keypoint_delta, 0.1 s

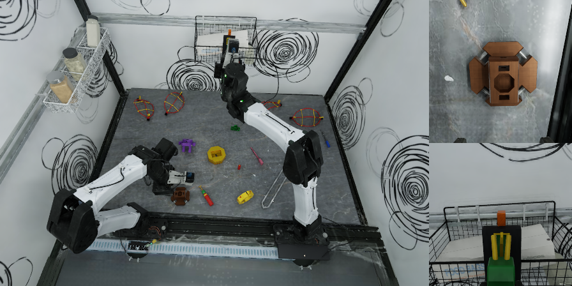R 60 508 719, 0 -13 99, 100 7 1, 18. L -159 834 340, 18 98 0, 2 0 -100, 53. Camera 930, 1 84 55, 100 -1 0

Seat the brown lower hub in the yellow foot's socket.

R500504497518510502482506502 L500500500500500495500500504
